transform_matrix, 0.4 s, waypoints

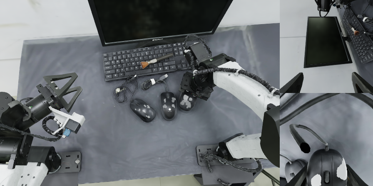R 233 -206 40, 3 7 -100, -38 -92 -7, 58. L 205 169 249, 61 -78 -14, -9 11 -99, 82. Camera -16 -2 821, 31 -1 -95, -5 -100 0
right matrix: 0.923 -0.384 0.034 0.233 -0.385 -0.920 0.066 -0.206 0.006 -0.075 -0.997 0.040; gripper: 0.058
left matrix: -0.788 -0.087 0.610 0.205 -0.616 0.112 -0.780 0.169 0.000 -0.990 -0.142 0.249; gripper: 0.082

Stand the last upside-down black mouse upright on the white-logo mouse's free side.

right matrix: 0.909 -0.416 -0.010 0.218 -0.416 -0.909 0.002 -0.214 -0.010 0.003 -1.000 0.021; gripper: 0.047
left matrix: -0.788 -0.086 0.610 0.205 -0.616 0.113 -0.780 0.169 -0.002 -0.990 -0.142 0.249; gripper: 0.084
